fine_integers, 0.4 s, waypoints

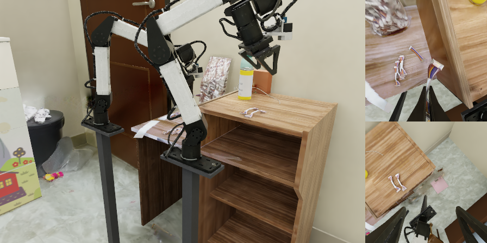R 135 -416 394, 37 -31 -88, -64 -77 0, 94. L 290 -20 209, 37 -28 -89, -28 -94 18, 5. Camera -644 -741 523, 73 59 -35, 63 -77 0
13546,-41586,39389,27112,-9827,6971,9400,29004,-2000,20881,28144,-3519,6020,545

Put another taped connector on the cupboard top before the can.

13546,-41563,39380,27120,-9831,6968,9400,27719,-15546,25767,27375,-1827,5261,0
